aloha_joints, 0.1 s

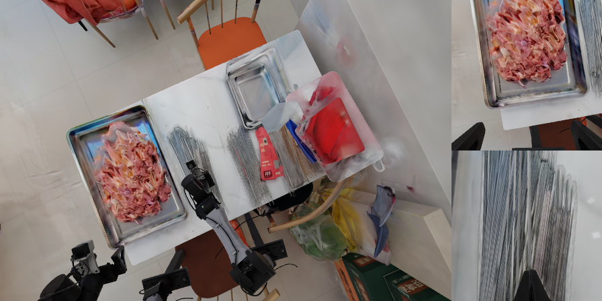R joints 25 113 76 -23 9 13, 437 -51 63, 50 8 -86, 16 -99 0, 2. L joints 12 77 99 -85 7 11, 275 271 314, 44 -1 -90, -1 -100 1, 92. Camera 454 -176 1031, 5 -2 -100, -27 -96 0
[0.211, 1.348, 1.720, -1.480, 0.117, 0.191, 1.00, 0.436, 1.968, 1.320, -0.397, 0.150, 0.228, 0.02]

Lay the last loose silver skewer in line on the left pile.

[0.211, 1.348, 1.720, -1.480, 0.117, 0.191, 1.00, 0.459, 1.967, 1.253, -0.295, 0.182, 0.265, 0.00]
